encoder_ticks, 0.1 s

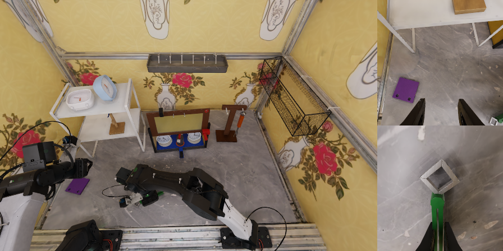R joints 68 129 104 -64 -1 -46, 161 102 26, 1 1 -100, 91 41 1, 11. L joints 15 51 57 -58 9 11, 236 345 215, 62 0 -78, 2 -100 1, 44. Camera -63 -63 801, 65 -2 -76, -2 -100 1
2823,3521,3234,1317,2042,1529,11,2215,2633,2696,1384,2149,2176,44

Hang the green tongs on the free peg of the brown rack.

2771,3276,2972,1549,2095,1628,3,2215,2633,2696,1384,2149,2176,44
